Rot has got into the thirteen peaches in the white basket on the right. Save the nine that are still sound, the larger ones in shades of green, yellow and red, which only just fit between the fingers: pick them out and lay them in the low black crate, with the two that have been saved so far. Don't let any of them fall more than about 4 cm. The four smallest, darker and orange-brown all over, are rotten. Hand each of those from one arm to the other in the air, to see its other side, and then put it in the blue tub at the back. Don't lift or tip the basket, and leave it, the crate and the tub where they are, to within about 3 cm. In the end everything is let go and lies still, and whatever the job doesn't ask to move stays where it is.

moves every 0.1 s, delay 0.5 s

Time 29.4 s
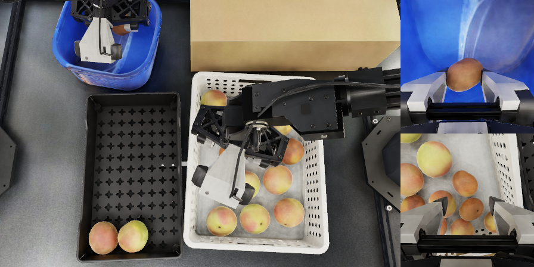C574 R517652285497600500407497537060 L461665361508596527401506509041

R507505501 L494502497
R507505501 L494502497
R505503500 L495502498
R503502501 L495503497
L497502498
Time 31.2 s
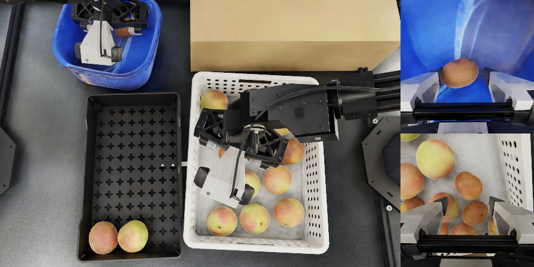C574 R519658285499600499407499537060 L459666361505596526400503508060

R500508499500500500494 L508465492503501494500
R499507499500500500494 L508463491504499492500
R500505499499500500488 L508460485505498489500
R500503499499500500488 L509465477505498487500
R500501500500500500488 L512472471504500485500
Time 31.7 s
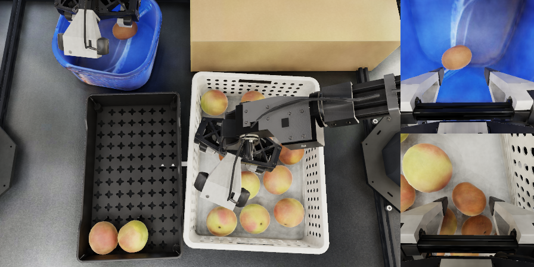C574 R519667285499600499407500537060 L456653357504597525401502510060

R500501500500500500488 L514477467504501484500
R500501500500500500488 L515484464503502484500
R500500500500500500488 L516488464503502484500
R499489500500500500488 L517489464502503484500
R498479500500500500488 L517490464501504484500
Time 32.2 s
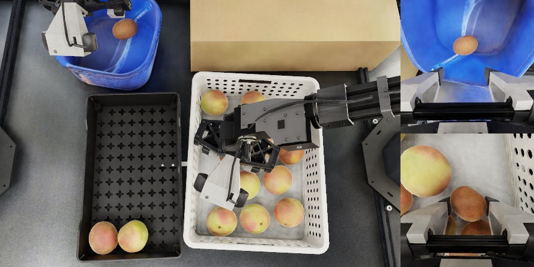C574 R519669285500600499407500537045 L458639351518593531402516507060

R495465500500500501494 L516492465500504484500
R491453500500500503494 L515492467499504485500
R492458500500500504494 L512494475499503489500
R492465500500505507504 L512494474498503489500
R493470499500510509500 L513493470498504487500
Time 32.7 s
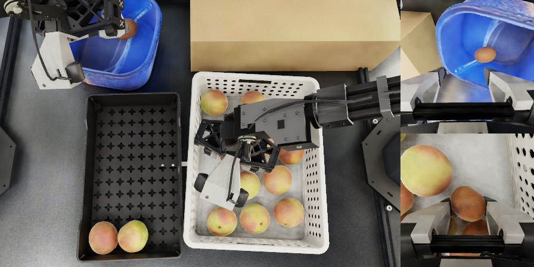C574 R521668285502600499407502537041 L463634336539586533408538511060

R491471499500515513500 L515492464498505485500
R492473498499518515500 L516492462497505485500
R494476497498519515500 L516492462497505484500
R494477497498519515500 L516491462496504484500
R493478497497519515500 L516491463495504485500
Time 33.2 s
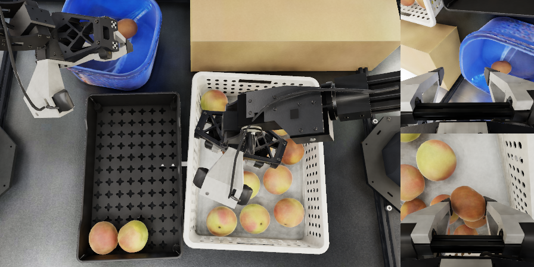C574 R519656285499600499409499542041 L467631324555578530417554515060

R491477495496518515500 L516490463496505485500
R490477493495517515500 L515491464495506486500
R490479492494517515500 L514492463495507486500
R488479492493516516500 L514492464493506486500
R487478492492516516500 L514492464492506487500
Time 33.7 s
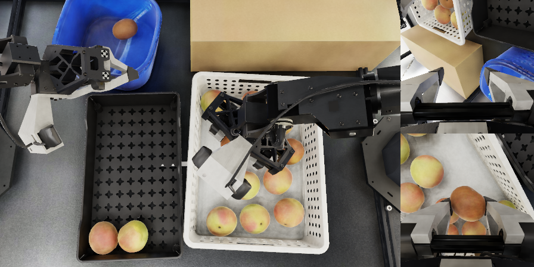C574 R517647286479598500427484567041 L473628309573564523432571517060

R487479491491516516500 L514493464492505487500
R487480491491516516500 L515493465492506487500
R486480490490516516500 L519497468491505488500
R486480490490515515500 L523499471491505488500
R490485493493509511500 L517500481494503492500
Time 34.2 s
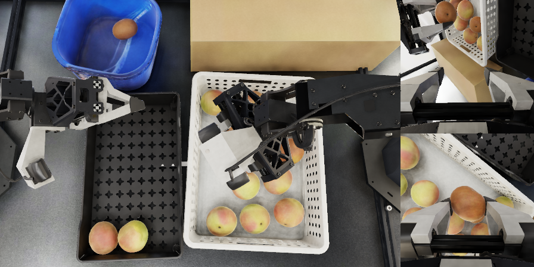C574 R513640285460592500452479585041 L478625294586550512449585516060

R490486494494507510500 L517503487494502494500
R491487494494507509500 L519503491493500494500
R491486493493507510500 L521501491494500493500
R493487493494505508500 L519498491495501493500
R493488494495505508500 L518497493496501495500
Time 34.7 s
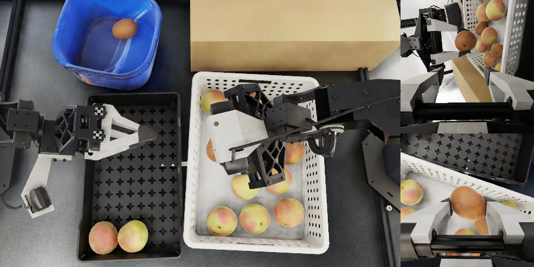C574 R508635282443582500478485596041 L485623282594534501466593509060

R493488494495504507500 L516496495497501496500
R493488493495504507500 L515496496498500497500
R493488494495504507500 L514496497498500497500
R494488493495504507500 L514496496498500497500
R494488494495504507500 L514496496499500497500
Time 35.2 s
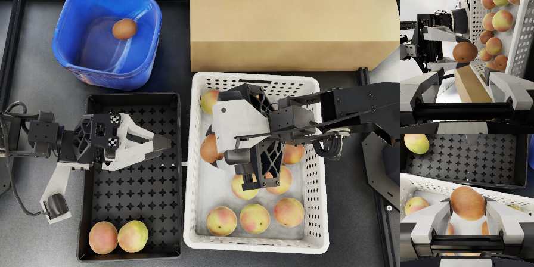C574 R506632282436577500490492599041 L491626280596529499471596502060

R495489495497502506500 L511494496499500497500
R497491495499500504500 L508494496499501497500
R498492496 L507493495499501497500
R497491496499499503500 L506494496
R497492496 L506494496
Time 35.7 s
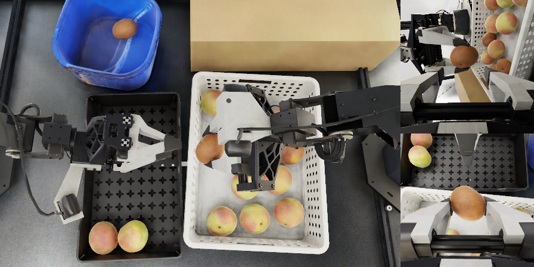C574 R504631281431572499497498600041 L495627280596528499472596501060

R498493497 L506494496
R499495498 L504496497
R498496499 L503497498
R499498499 L502498499
hold
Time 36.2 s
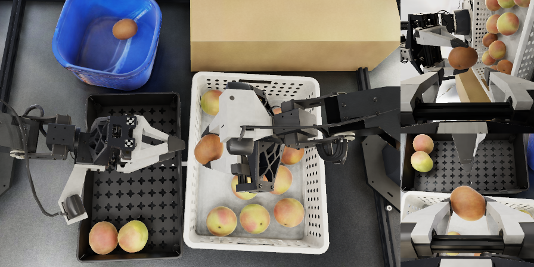C574 R504630280429571499498500600041 L496626280596527499473596501060

R498499500
hold
R498499500
hold
hold
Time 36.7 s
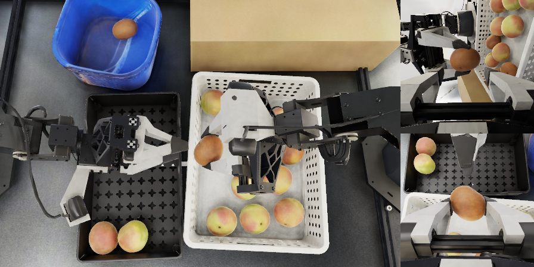C574 R504629280428570498497500600041 L497625279597526498474597501060

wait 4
L509502501
L518506502
L522506502
L522506502
L519504502
L517502503
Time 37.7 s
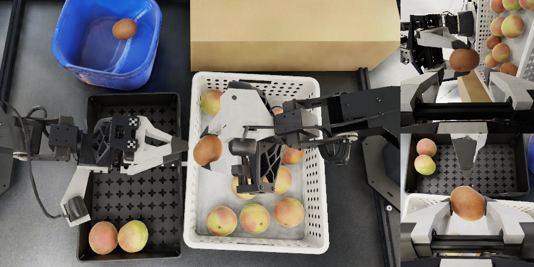C574 R503628280428569498497500600041 L498625279597526498474597500060

L512502502
L508501502
L504499502500499500494
L502499503500499500494
L501499502500500500488
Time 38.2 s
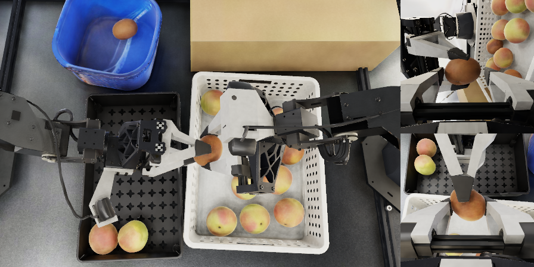C574 R503628280428569498497500600041 L507628278596526498474597500060

L500499502501500500488
L500498502501500500488
L500498503500500500488
L500499503500500500488
L499499502500500500488
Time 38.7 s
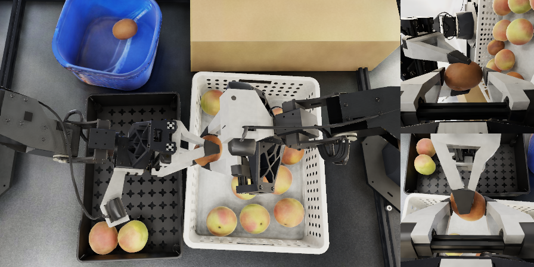C574 R503628280428570498497500600041 L509629278597526498474597500051

L500499502500499500488
L500499501500500500488
L499499501500500500494
L500498501500500500494
R501499500500500500520 L499500501500500500494
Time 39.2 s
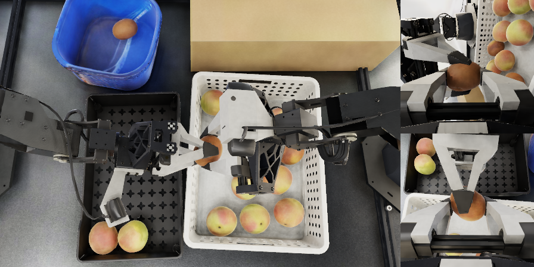C574 R503629279428570498497500600041 L509629278596526498474596500040

R501499500500501500520 L500499501500500499504
R501499500500500500514
hold
hold
hold
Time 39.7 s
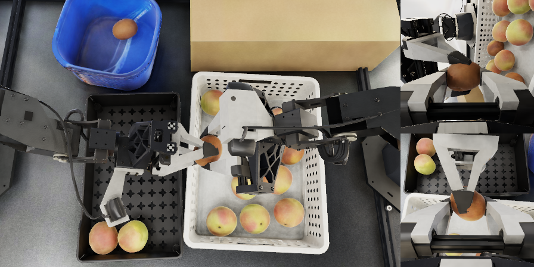C574 R503629280428570498497500600047 L509629278596527497473596500040

hold
R509498502 L485500502501499501500
R519499504500501500500 L470500506502499502500
R524504508500502499500 L463501515506498507500
R524509510500503497500 L463502523509497512500
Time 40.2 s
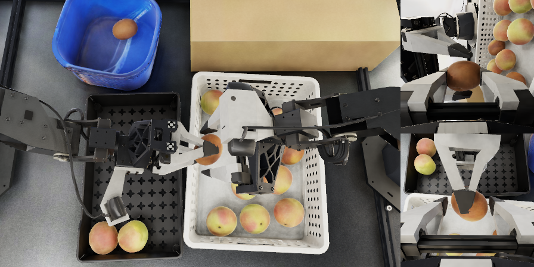C574 R503629279428570498497500600060 L509628279597526498474597500040

R518510511501503496500 L471505522509497513500
R515512512501503492500 L475506526508496513500
R513513513501502489500 L476509530509496515500
R511511512501502489500 L479508528507496513500
R507509512501502489500 L479508530506496514500
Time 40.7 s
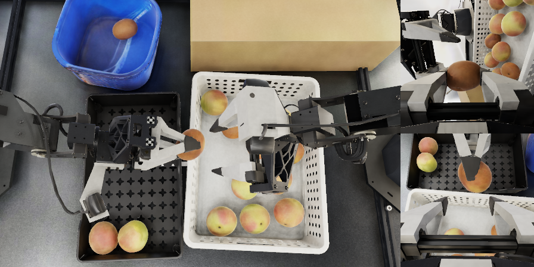C574 R509627280427569499497499600060 L499627283595531501469595505040

R506509512501502488500 L479508531507496516500
R505511512501502489500 L482506529507497514500
R504511513501502488500 L483502531506497513500
R504511513501502487500 L482501533506497514500
R504511513501501488500 L484500530504496513500
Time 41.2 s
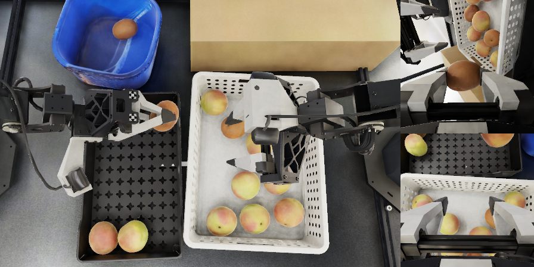C574 R514629284436577501500498600060 L489629295587548511451586513040

R505511513501501488500 L483502531503496514500
R505511514500502488500 L482502533503497515500
R504511512500502489500 L482502532502497515500
R504511512500502489500 L482503533500498514500
R504510512500502489500 L481505533498500515500
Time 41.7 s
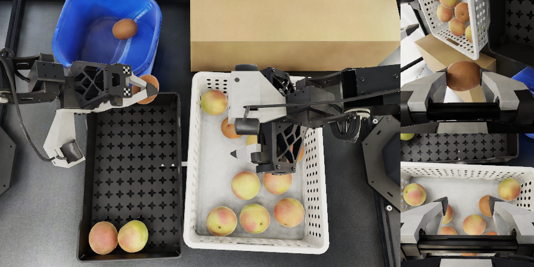C574 R516632289450586504501497600060 L480632309574564521433572518040

R505511512499501488500 L479505536497499515500
R503509509499501492500 L487504525497499510500
R503509509499501492500 L487505523496500510500
R503511509499501491500 L485507527495501512500
R505512510499501489500 L480506534494500513500
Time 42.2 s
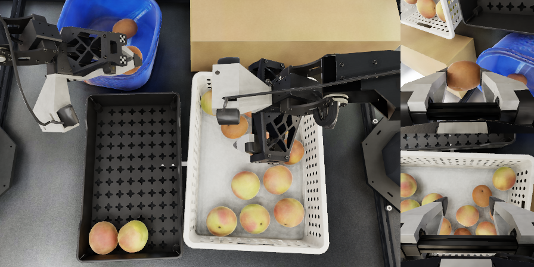C574 R518635293463593504502496600060 L472632323558577526418555518040

R504510509499502491500 L485505526495500510500
R504510508499501491500 L491515522494503509500
R504511509499501490500 L495525521492506510500
R504513509499500489500 L495530522491506511500
R504514509498500488500 L500534516492507510500
